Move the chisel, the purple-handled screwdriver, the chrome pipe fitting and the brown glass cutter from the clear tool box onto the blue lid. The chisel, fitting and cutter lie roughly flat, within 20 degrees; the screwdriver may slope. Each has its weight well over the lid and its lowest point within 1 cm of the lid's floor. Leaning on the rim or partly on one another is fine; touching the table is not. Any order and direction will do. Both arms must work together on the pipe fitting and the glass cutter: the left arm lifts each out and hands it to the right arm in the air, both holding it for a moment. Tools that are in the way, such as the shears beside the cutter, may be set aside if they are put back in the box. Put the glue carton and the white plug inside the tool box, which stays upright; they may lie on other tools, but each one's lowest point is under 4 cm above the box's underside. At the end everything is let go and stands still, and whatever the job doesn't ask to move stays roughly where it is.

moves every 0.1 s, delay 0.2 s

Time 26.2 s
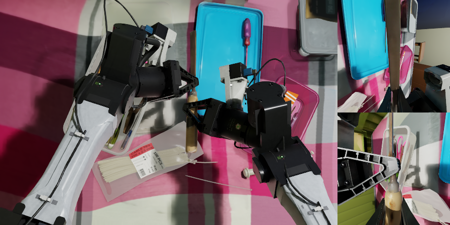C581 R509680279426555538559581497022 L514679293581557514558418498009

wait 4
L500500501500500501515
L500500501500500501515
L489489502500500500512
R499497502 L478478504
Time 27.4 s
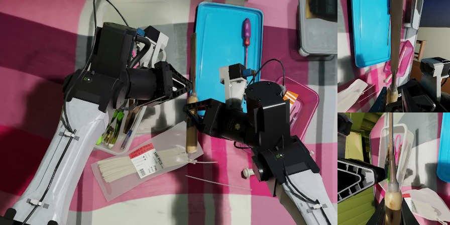C581 R510683279427558535560580493022 L508675289579560508560420506023

R520494550509500466490 L449505504512511526500
R522496551509500461490 L442517508512513534500
R523501550507500457490 L436529512511514540500
R523503548506500455490 L433539513509514544500
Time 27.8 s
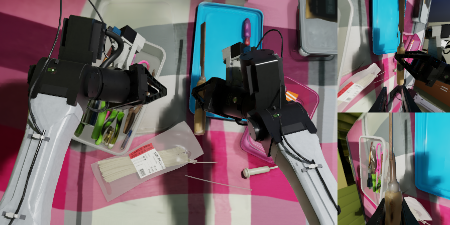C581 R516687290445578531579560487022 L495670285570571504571430501023

R523510544505500456490 L428544511506514546500
R523515539505501458490 L424540509505513547500
R519526528505501469490 L422542508505511544500
R515532518505501479490 L422546506503509540500
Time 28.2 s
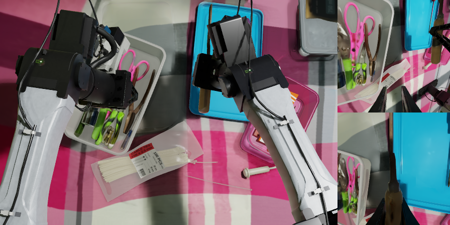C581 R520692301482595527597521488022 L479677285540592503591461485023

R511531512505501487490 L436548501500506530500
R509534504502500492490 L450540499498504520500
R506531500501499494490 L468525499498503512500
R504527499500499495490 L478514499498502509500
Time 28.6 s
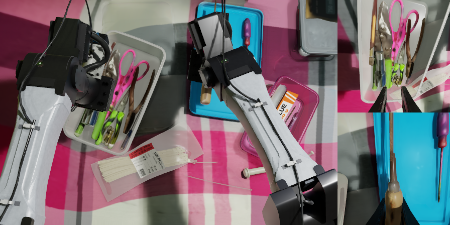C581 R523702307501595530599503487022 L462689287510599507597491476023

R503520500500499496490 L483510499498501507500
R502517501501499497490 L485509499498501506500
R502512500501499497490 L486509499498500506500
R502508499500499497490 L486509499498500506500
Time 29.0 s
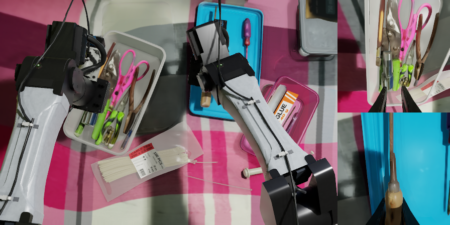C581 R524710306503595530599501487022 L459691287507600507597495475023

R502504500500499497490 L488508499498500505500
R501503501501499497490 L492507499498500503500
R501503501501499497490 L496506500
R501503501501499497490 L499505500
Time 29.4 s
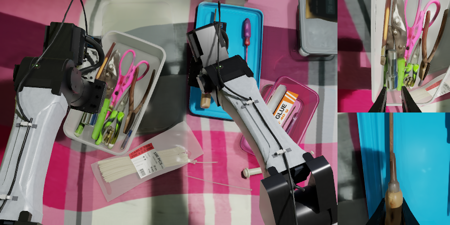C581 R524712306503595530599501487022 L456692287503600507597498475023

R501503501 L500505500
R502502500 L500504500
L500502500
hold
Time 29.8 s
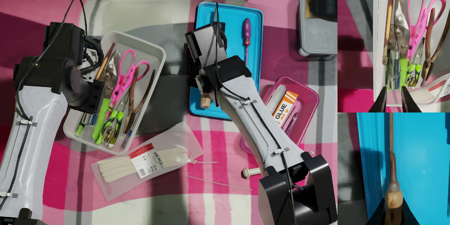C581 R524713306505595530599499487022 L455693287502600506597500474023

hold
hold
R499499500500500500514 L500516501500502500500
R499499500500500500512 L500532502500505500500
